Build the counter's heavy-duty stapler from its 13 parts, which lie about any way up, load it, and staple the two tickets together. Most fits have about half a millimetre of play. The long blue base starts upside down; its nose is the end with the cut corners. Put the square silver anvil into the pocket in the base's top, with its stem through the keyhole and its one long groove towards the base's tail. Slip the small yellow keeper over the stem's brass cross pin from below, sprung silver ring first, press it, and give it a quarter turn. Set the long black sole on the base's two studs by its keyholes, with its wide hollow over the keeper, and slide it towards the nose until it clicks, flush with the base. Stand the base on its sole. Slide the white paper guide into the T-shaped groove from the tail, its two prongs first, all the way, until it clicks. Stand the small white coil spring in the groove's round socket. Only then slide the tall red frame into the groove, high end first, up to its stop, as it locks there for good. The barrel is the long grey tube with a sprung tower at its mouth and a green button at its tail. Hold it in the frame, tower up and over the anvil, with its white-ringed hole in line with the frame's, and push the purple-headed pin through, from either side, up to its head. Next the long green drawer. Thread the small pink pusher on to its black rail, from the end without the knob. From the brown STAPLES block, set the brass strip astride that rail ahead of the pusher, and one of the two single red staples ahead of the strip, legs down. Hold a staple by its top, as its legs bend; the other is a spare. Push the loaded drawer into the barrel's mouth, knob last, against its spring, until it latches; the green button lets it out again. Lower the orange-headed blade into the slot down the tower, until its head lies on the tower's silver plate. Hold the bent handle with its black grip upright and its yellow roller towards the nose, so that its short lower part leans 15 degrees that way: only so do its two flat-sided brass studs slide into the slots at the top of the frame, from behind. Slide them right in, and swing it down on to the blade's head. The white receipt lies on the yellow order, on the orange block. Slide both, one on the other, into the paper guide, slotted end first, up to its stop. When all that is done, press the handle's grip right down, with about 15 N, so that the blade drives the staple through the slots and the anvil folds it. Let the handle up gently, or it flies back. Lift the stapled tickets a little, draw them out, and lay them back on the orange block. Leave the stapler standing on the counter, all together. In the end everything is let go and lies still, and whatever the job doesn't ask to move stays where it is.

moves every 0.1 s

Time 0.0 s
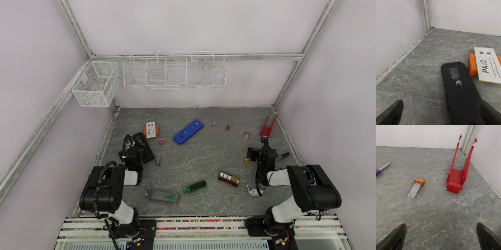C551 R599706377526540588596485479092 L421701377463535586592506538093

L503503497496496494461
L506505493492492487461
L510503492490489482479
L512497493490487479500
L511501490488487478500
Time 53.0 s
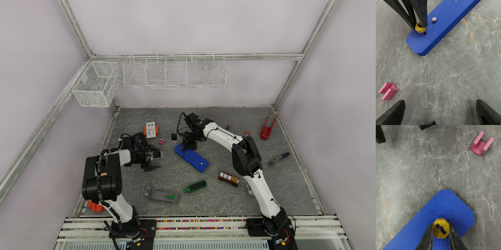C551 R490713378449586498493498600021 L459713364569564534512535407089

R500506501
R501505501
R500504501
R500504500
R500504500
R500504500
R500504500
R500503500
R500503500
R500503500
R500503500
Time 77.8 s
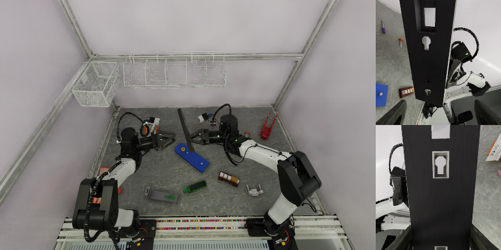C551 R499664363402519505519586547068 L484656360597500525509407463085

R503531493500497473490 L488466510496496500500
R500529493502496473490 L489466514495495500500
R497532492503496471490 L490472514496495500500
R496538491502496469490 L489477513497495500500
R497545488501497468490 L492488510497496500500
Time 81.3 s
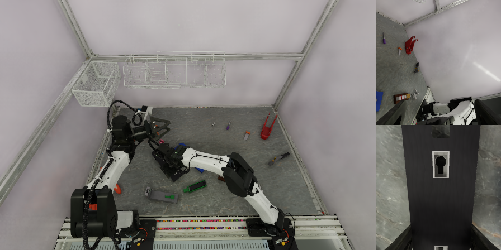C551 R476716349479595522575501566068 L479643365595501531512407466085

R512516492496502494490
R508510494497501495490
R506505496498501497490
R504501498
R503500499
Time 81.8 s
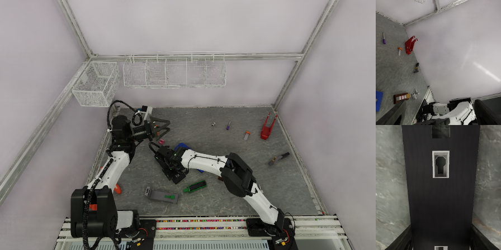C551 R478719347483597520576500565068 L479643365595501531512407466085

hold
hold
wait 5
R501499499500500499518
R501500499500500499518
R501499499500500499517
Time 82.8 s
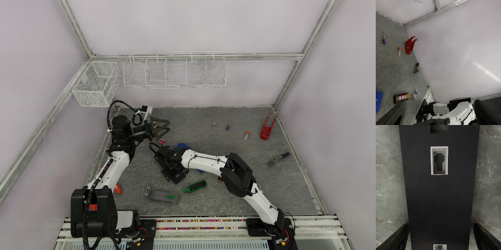C551 R479720346485597519576499565085 L479643365595501531512407466085

R498499501
R497498502
R496498502
R498489500 L498507499494497506500
R499479499501500502500 L496513499489495512500
R504466500504498505500 L496520496484495516500
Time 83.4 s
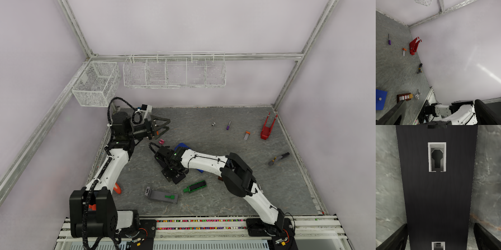C551 R480719346486597518576499565085 L478642367594507534518407469085

R509453501507497508500 L497527490481496517500
R510451502508496509500 L498531486481497514500
R516452505510495511505 L498535485480497513500
R523461507512495513505 L497534487480497513500
R532469505512494512500 L498531488481497513500
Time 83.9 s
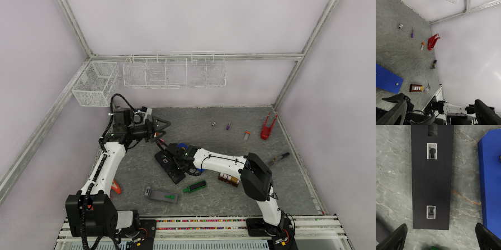C551 R489706343478594524574500568090 L476649366588529537536408486085

R534475509513494514500 L498530488481497513500
R531477513514493517500 L498532487480497513500
R529483512514492517500 L497531487480497512500
R526490512513492517500 L497531488480497512500
R523493512514491517500 L496530487480496512500
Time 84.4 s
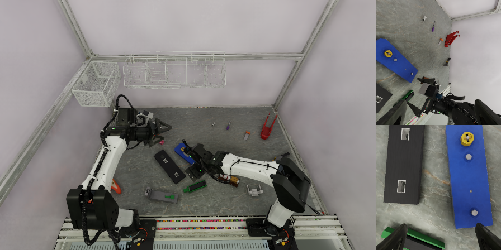C551 R506704344468589533572500570090 L475656365581547535549413502085

R523496512514491517500 L497530487480496512500
R523498512515491516500 L496532486479495514500
R521498513515491517500 L495535486477495515500
R510494511514492515500 L496530486480495512500
R505493511513492514500 L494533485478494513500
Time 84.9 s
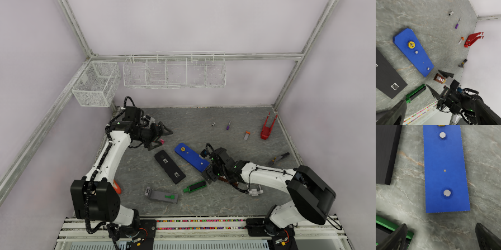C551 R524711347457581541569500572090 L473667364569567528563426522085

R503492511513492513500 L494536484477493514500
R505494508511494511500 L494541485475492517500
R506496507509497509500 L493545484474492518500
R498491506507497508500 L492547483474491519500
R493488505507496507500 L490546483474491519500
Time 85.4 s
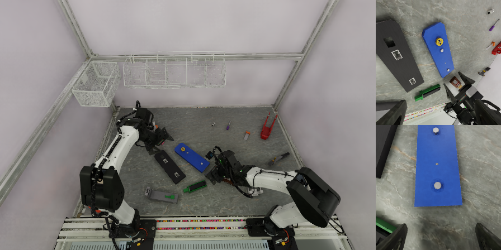C551 R528715347453577544567500574090 L472679363554583516573445539085

R492487505506496507500 L490547482475491520500
R493488504505497506500 L491547482475491520500
R494489503504497505500 L491548480474491521500
R495490502504497505500 L491547479475490521500
R496492502504498504500 L491534480480492516500
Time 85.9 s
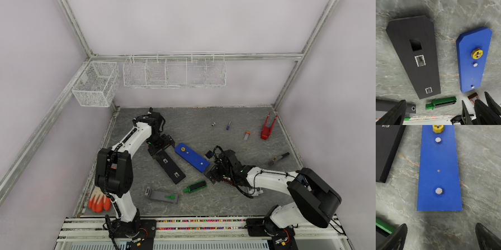C551 R527712348449573545566500575090 L471698362530595497580476556085

R497494502503498503500 L492529480482492514500
R498497501 L493525482484493512500
R499498501 L495526481483494511500
L496521480485495509500
L497517480487496507500
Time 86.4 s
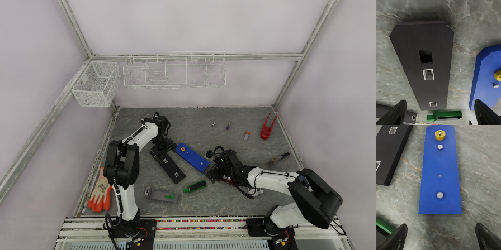C551 R526711349446571546565499576090 L470708362520597489579490561085

L498513481490497505500
L500513482491497504500
L500514482491498503500
L499515479490498503500
L498516476489498503500
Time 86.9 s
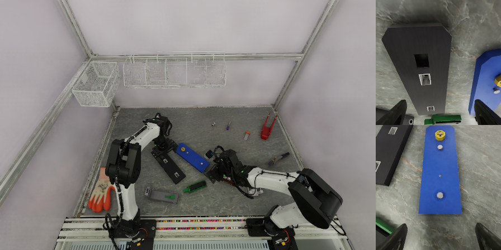C551 R526711349446571546565499576090 L471710363520598490578491561085

L498517473488498503500
L498517472488498503500
L498514473488498503500
L497511474488498503500
L497510475489498503500
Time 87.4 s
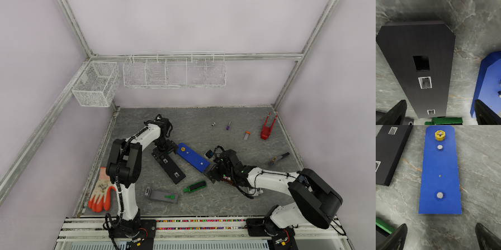C551 R526711349446571546565499576090 L471712362519597489578491561085

L497509475489498503500
L497509475489498503500
L497507478490498502500
L497504483492499502500
L498502489495499501500
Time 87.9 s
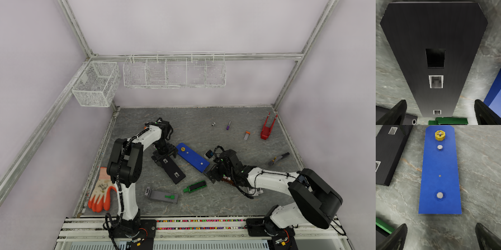C551 R526711349446571546565499576090 L470714357517597482578498563085

L499500494497500500500
L500500497
hold
hold
hold
hold
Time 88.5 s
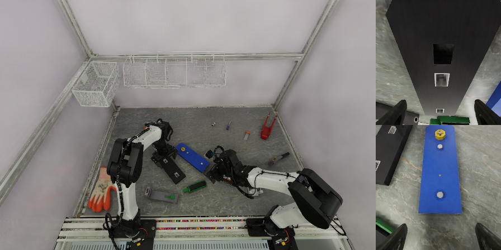C551 R526711349447571546565500576090 L470714356517596480577500563085

L502504501
L503508502502501499500
L504511502
L504511503503501499500
L504509504
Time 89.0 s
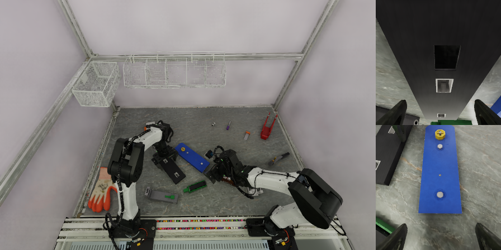C551 R526711348447571546565500576090 L471717355517596479578500563085

L503509503502500499500
L503509502
L503508501
L503506502
L502503504
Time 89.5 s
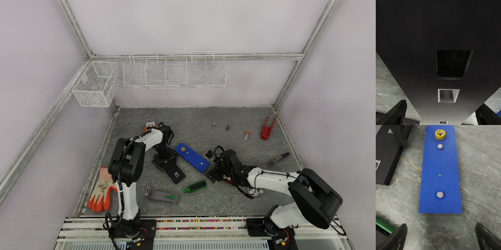C551 R526711348447571546565500576090 L471719353517596478578501562085

L502501505
L502501505
L502501505
L502501504
L501500503
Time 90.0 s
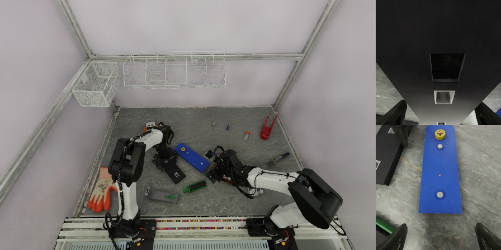C551 R526711348447571546565500576090 L471720354517596479578499563085

L501500502
hold
hold
hold
hold
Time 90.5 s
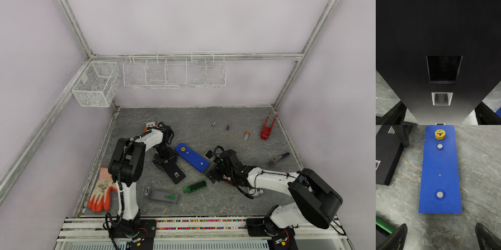C551 R526711348447571546565500576090 L471720355518596480578499563085

L500499500500500501460
L500499500500501501460
L500499500500501501460
L499499500500500501460
L498499501500500501460
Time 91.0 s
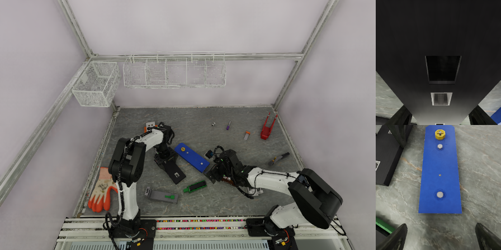C551 R526711348447571546565500576090 L472720354518596480578499563068

L498491498499500501490
L497482495498500501490
L504469499498497501490
L512458505499494500490
L523456513500492500490
L531461514500492499490
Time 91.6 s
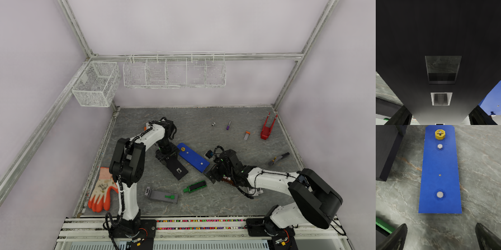C551 R526711348447571546565500576090 L476710358518597481575499566068

L531469511498493500490
L534482509496493500490
L535489510495492500490
L533492509495492500490
L533495511497492499490
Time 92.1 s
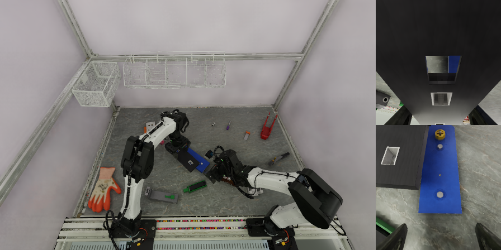C551 R526711348447571546565500576090 L490704364518597482571500570068

L530498510498493499490
L526500509499494498490
L523503507499495498490
L519504506500495497490
L517505507501496497490
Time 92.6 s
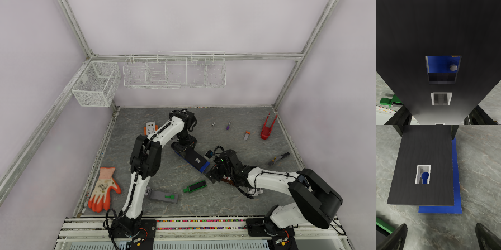C551 R526711348447571546565500576090 L498706366518597482568501574068

L514503507502497497490
L512503507502498497490
L511503506502499497490
L510504506502500497490
L510506504501500497490
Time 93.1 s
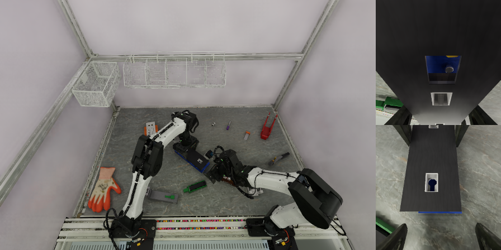C551 R526711348447571546565500576090 L501709367519597483567500575068

L509507502
L508507501
L507505501
L506504500
L505503501
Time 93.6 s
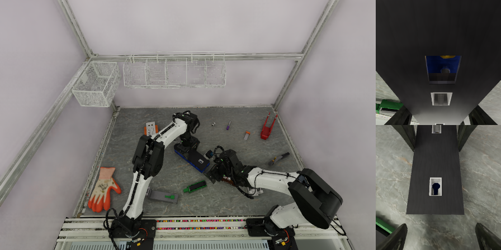C551 R526711348447571546565500576090 L502710367519597484567499575068

L504503500
L504503500
L504502500
L503502500
L503502500
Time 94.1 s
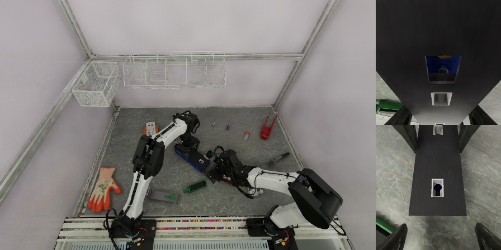C551 R526711348447571546565500576090 L503710367520597484566499575068

L502501499
hold
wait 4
L500501501
L502503502
L503505502
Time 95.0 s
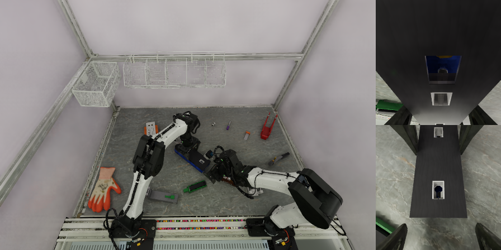C551 R526711348447571546565500576090 L503711367521596483566499575068

L503506501
L504505501
L503505500
L502504500
L501503500
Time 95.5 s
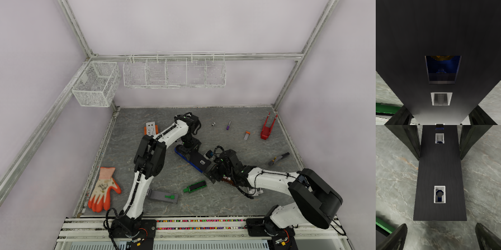C551 R526711348447571546565500576090 L504713367521596483567499575068

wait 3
L500501501
L499502501
L499503501
L499503500
L499504500
L499504500
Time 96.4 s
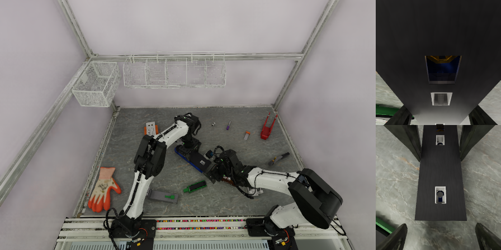C551 R526711348447571546565500576090 L504714367521596483566498575068

L499504500
L499504500
L499503500
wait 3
R494505505501501501500 L499502501
R489509509 L499502501
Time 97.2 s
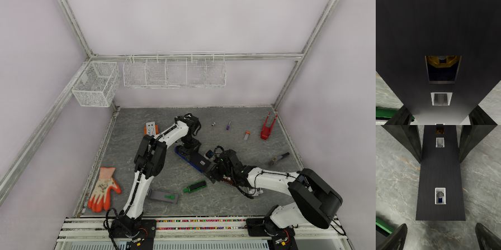C551 R526712349447571546565499576090 L504715367521596483566498575068

R487510510 L499502501
R487510511 L499502501
R484503512502501503500 L499502500
R483499513503501504500 L499502500
R484498512503501504500 L499502500
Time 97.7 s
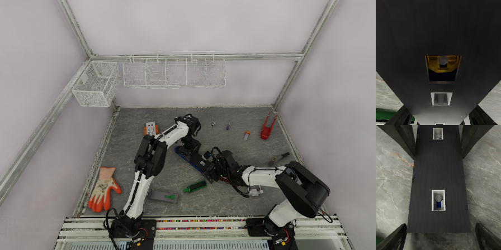C551 R524717350449573545565499576090 L504716367521596483566498575068

R485498511502501504500
R486500509502500503500
R486502508
R487503507501500502500
R489500507
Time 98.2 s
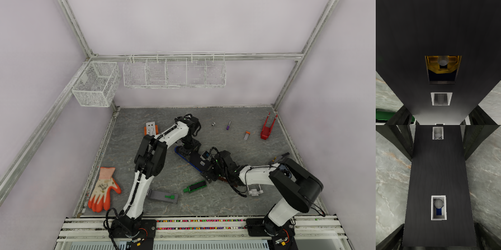C551 R522720352448572546566499576090 L504716367521596483566498575068

R490497507
R491498505
R492498505
R492498505
R491497505
R493498504
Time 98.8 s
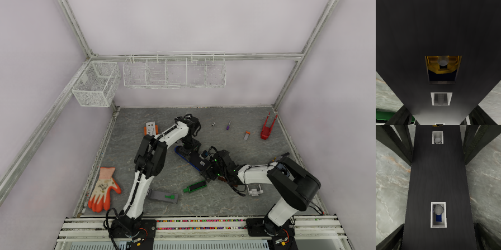C551 R521719353448572546566500575090 L504716367521596483566498575068

R495498502
R498499501
hold
hold
hold
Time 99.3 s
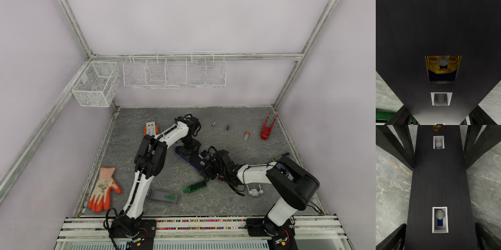C551 R520719354447571546566500575090 L504716367521596483566498575068

R500500500500500500460
R500500500500500500460
R500500500500500500460
R500500500500500499460
R500500500500500499460
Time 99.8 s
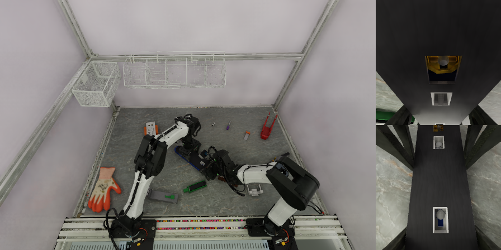C551 R520719354447571546566500575072 L504716367521596483566498575068

R507511493496500496490 L493501505502500503490
R514522486492500492490 L487502510503499504490
R518527483490500490490 L484503513504499505490
R521533479488500489490 L482503516505499506490
R524535477487501487490 L478504519506498507490
R528538476486501486490 L475505522507498508490
R530541474485501485490 L473505524507498509490
R532543472484501484490 L471506526508497509490
R531543471484501485490 L472506525508498509490
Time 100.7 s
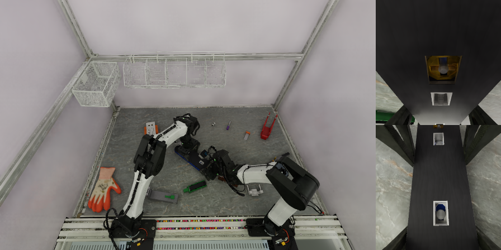C551 R520719354447571546566500575072 L503716368522596484566498575068

R531543471484501485490 L474506523507498510490
R524534476487500488490 L482504515505499507490
R518527480490500491490 L487502510503499505490
R513521484492500493490 L492501506502500504490
R511517487493500494490 L495501504501500503490
R509514490495500496490 L496500503500500502490
R507511492496500497490 L497500502
R506509493497500497490 L497500502
R504507495497500498490 L498500502500501502490
R503504496498500499490 L498500501
R502502498499500500490 L499500501
R500500499 L500499500
R500499500500500501490
hold
L498499501
L498499501
L498499501
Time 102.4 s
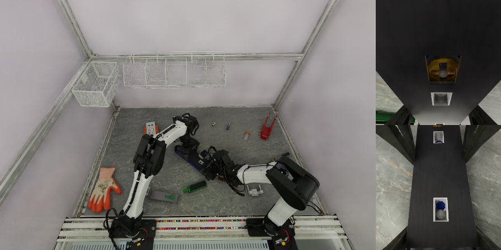C551 R520719354447571546566500575072 L502716369522596484566498575068

L498499501
L498499501
L498499501
hold
hold
hold
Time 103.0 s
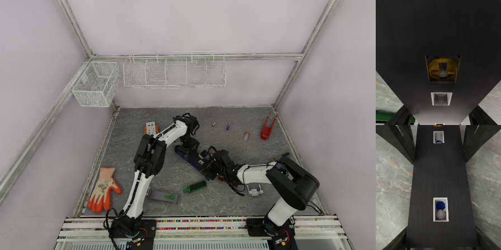C551 R520719354447571546566500575072 L502716369521596483566499575068

R500500500500500500518
R500500500500500500518
R500500499500500500517
R501501498
R502502498
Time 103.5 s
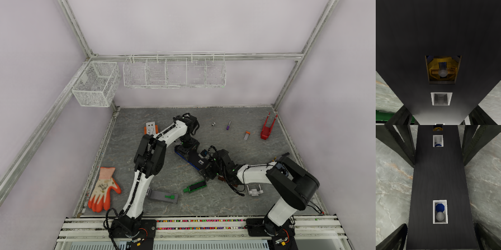C551 R520718354446570547566500575089 L502716369521596483566499575068

R502502498
R509498493499499498500 L500490499
R515494488498499497500 L501481499500500499490
R519484483498498497500 L491474503506504495490
R519476481498497497500 L483469509511508489490
R517472476498495497500 L480467508515511485490
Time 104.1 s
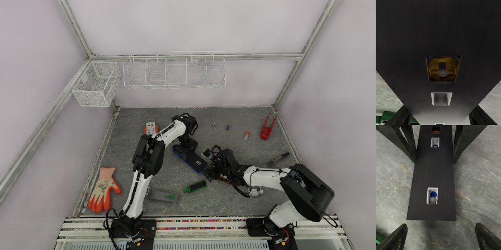C551 R523710351445569547566500575089 L497715368518597484570499572068

R517473471497493496500 L480460511518511483490
R516479469496493495500 L490459513520511482490
R516489461495491494500 L498460513521512481490
R515496455495491494500 L501463511521514480490
R513501456495491494500 L504467509519512480490
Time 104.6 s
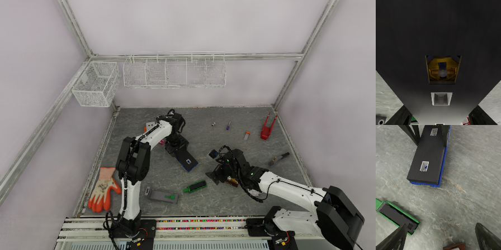C551 R528698341442568545561499579089 L487708368525597494577483561068

R512510456496492495500 L502464511521513479490
R511517459496493496500 L502461514524514478490
R510523463497493496500 L503457514527517476490
R508521470498495497500 L505455514529518476490
R507518480498497497500 L509454514530519475490
